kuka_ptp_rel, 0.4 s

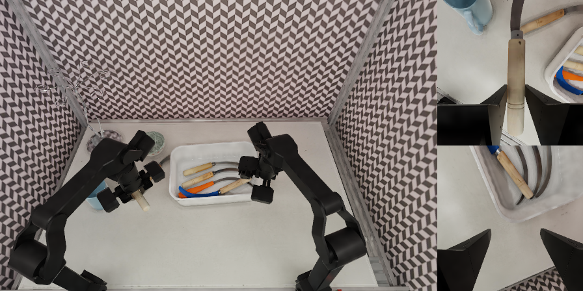R joints 20 97 85 -67 5 -57, 335 -196 156, 22 -1 -98, 95 -24 21, 69. L joints -24 92 85 -81 -6 -63, 271 203 175, 8 8 -99, 63 -77 -1, 20. Camera -110 -53 890, 63 0 -78, 0 -100 -1

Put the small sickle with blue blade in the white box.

R: PTP_REL {A1 -12.98, A2 -14.12, A3 -9.14, A4 1.68, A5 -3.45, A6 4.09}
R: GRIP(69.5)
L: PTP_REL {A1 -0.35, A2 9.77, A3 11.00, A4 2.34, A5 5.95, A6 36.84}
L: GRIP(0.0)
